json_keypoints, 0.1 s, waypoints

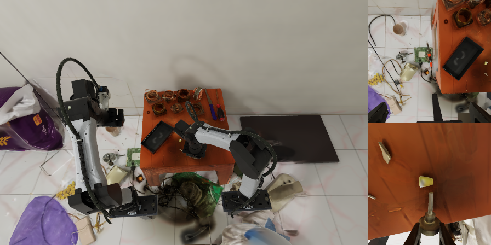R 210 -34 35, -2 0 -100, -29 -96 0, 23. L 274 294 292, 42 -2 -91, -2 -100 1, 93. Camera -145 10 949, 51 0 -86, -4 -100 -2
{"right": {"points": [212.7, -34.8, 155.2, 216.3, -13.8, 35.1, 203.8, -55.1, 35.3]}, "left": {"points": [223.9, 295.7, 401.5, 272.9, 236.9, 293.1, 275.1, 350.1, 291.8]}}

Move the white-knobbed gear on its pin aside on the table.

{"right": {"points": [227.9, -115.7, 165.2, 239.0, -102.3, 45.1, 214.0, -128.2, 45.3]}, "left": {"points": [223.9, 295.7, 401.5, 272.9, 236.8, 293.2, 275.1, 350.0, 291.8]}}
